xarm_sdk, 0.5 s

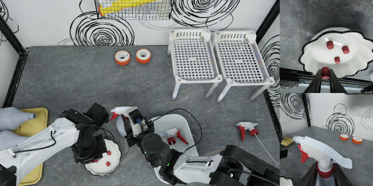R 315 34 150, 84 52 -16, 53 -85 1, 31. L 191 150 63, -17 -7 -98, 34 -94 1, 16. Camera 6 1 845, 50 -1 -87, -2 -100 0
right.set_servo_cartesian([314.5, 34.1, 149.6, 178.0, -80.5, 34.0])
right.set_gripper_position(296)
left.set_servo_cartesian([190.9, 149.8, 63.3, 179.3, 10.6, 19.6])
left.set_gripper_position(151)

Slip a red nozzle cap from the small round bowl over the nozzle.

right.set_servo_cartesian([314.6, 34.3, 149.5, 178.1, -80.5, 33.9])
right.set_gripper_position(238)
left.set_servo_cartesian([186.3, 152.6, 75.4, 179.8, 11.2, 19.7])
left.set_gripper_position(86)
